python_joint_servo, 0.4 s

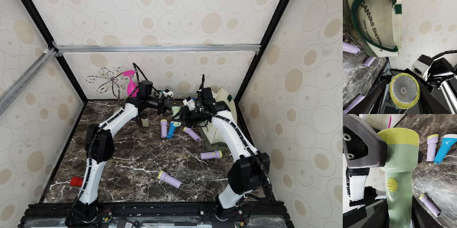R joints 14 94 91 -55 -46 33, 344 -92 271, 19 79 -58, 2 -59 -80, 35. L joints -29 133 122 -14 74 -68, 421 -97 273, -23 -96 -13, 1 -13 99, 60. Camera -120 -59 878, 64 -2 -77, -1 -100 1
right.servo_j([0.248, 1.634, 1.593, -0.960, -0.800, 0.569])
right.gripper.move(0.035)
left.servo_j([-0.504, 2.320, 2.134, -0.247, 1.298, -1.190])
left.gripper.move(0.060)

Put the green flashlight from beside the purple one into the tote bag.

right.servo_j([0.224, 1.664, 1.662, -1.031, -0.759, 0.546])
right.gripper.move(0.020)
left.servo_j([-0.453, 2.294, 2.198, -0.598, 1.307, -0.917])
left.gripper.move(0.069)
